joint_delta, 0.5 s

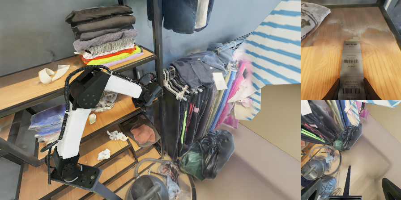R joints -12 77 99 -85 -6 -10, 274 -445 595, 46 0 -89, -1 -100 -1, 94. L joints -33 129 84 -25 -52 -66, 458 258 310, 60 55 -58, 67 -74 0, 34. Camera -85 9 840, 70 21 -68, 21 -97 -9

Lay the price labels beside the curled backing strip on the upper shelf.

L477485511446493464495
